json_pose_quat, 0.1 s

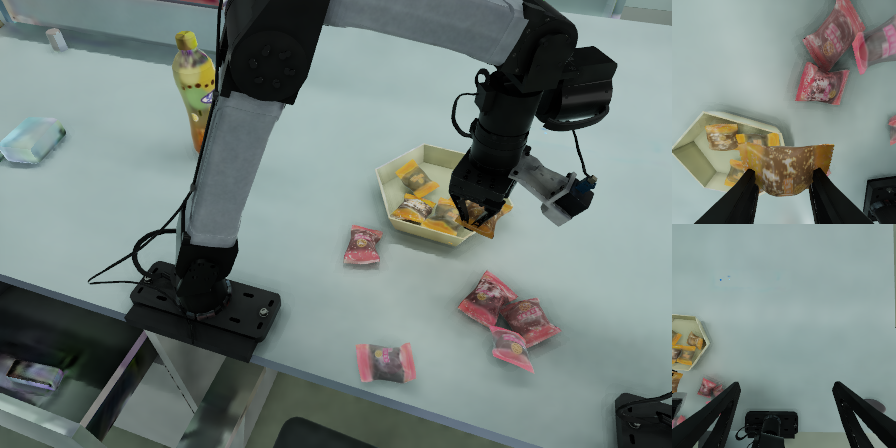R 271 -353 307, 45 1 -89, 2 -100 0, 95. L 192 -13 104, 1 -1 -100, -96 26 -1, 46. Camera -279 25 551, 64 22 -73, 32 -95 -1
{"right": {"position": [0.271, -0.353, 0.307], "rotation": [0.001, -0.973, -0.008, -0.232], "gripper": 0.095}, "left": {"position": [0.192, -0.013, 0.104], "rotation": [0.003, -0.607, 0.795, -0.006], "gripper": 0.046}}

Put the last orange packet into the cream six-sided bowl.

{"left": {"position": [0.277, 0.019, 0.103], "rotation": [0.002, -0.796, 0.605, 0.003], "gripper": 0.043}}
